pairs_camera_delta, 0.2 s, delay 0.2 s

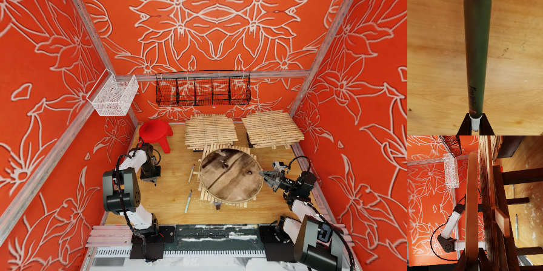R 276 185 790, -88 -33 33, -1 72 69, 9. L -270 251 917, 7 71 71, 99 -15 6, 9. Camera 909, -3 -66 -75

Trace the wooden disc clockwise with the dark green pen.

R: position x=+4 y=-23 z=-12 rotation rx=+5.0 ry=+2.7 rz=-0.5 grip=-9 | L: position x=-11 y=+34 z=+0 rotation rx=-10.8 ry=-0.3 rz=-1.1 grip=-9
